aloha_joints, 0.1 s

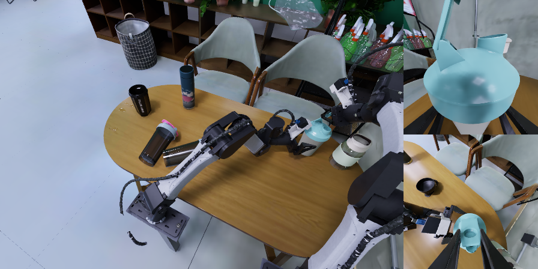R joints -2 121 118 -54 -28 -38, 530 -178 215, 51 45 -74, 69 -73 3, 34. L joints -30 150 94 53 31 1, 522 -168 79, 48 -88 -4, -88 -48 1, 79. Camera -119 3 714, 56 28 -78, 46 -89 0
[-0.525, 2.610, 1.641, 0.923, 0.548, 0.017, 0.85, -0.041, 2.111, 2.064, -0.935, -0.487, -0.658, 0.36]

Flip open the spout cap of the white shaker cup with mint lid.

[-0.524, 2.623, 1.648, 0.922, 0.560, 0.024, 0.50, -0.001, 2.170, 2.098, -0.853, -0.502, -0.639, 0.34]
